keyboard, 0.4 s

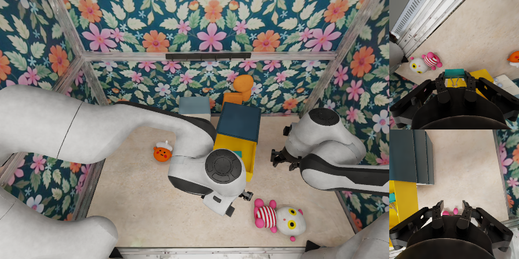R 351 701 402, 4 99 12, 96 0 -29, 51. L 125 647 280, 22 94 26, -82 3 58, 48. Camera 889, -1 76 65, 100 1 0

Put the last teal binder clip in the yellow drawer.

R> x1 L> d8 r50 w72 k5 q16 j2 x40
